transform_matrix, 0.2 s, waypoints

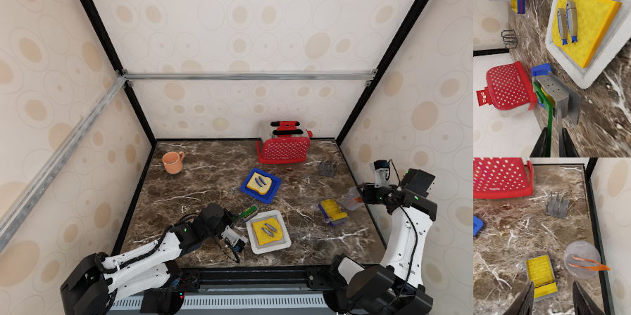R 258 -418 241, 71 -1 -71, -1 -100 0, 38. L 191 61 131, 49 -66 -58, -34 47 -82, 14. Camera -121 66 879, 64 -1 -77, -1 -100 0
right matrix: 0.705 -0.013 0.709 0.258 -0.012 -1.000 -0.006 -0.418 0.709 -0.004 -0.705 0.241; gripper: 0.038
left matrix: -0.807 -0.336 0.487 0.191 -0.591 0.470 -0.656 0.061 -0.009 -0.816 -0.577 0.131; gripper: 0.014

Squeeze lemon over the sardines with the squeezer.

right gripper: 0.040
left matrix: -0.895 -0.325 0.307 0.131 -0.447 0.656 -0.608 0.044 -0.004 -0.681 -0.732 0.130; gripper: 0.008
